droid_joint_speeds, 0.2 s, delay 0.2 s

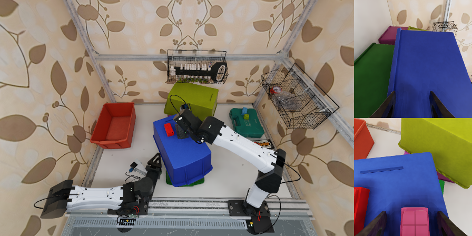R joints 58 100 107 -60 29 31, 298 19 293, 68 20 -70, 29 -96 1, 67. L joints -79 38 4 28 -67 -91, 190 153 181, 98 -20 -5, 4 -8 100, 46. Camera -146 47 888, 65 2 -76, 1 -100 -1

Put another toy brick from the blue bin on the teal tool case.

[0.00, 0.00, 0.00, 0.01, -0.01, 0.00, 0.71, 0.00, 0.00, 0.00, 0.00, 0.00, 0.00, 0.50]
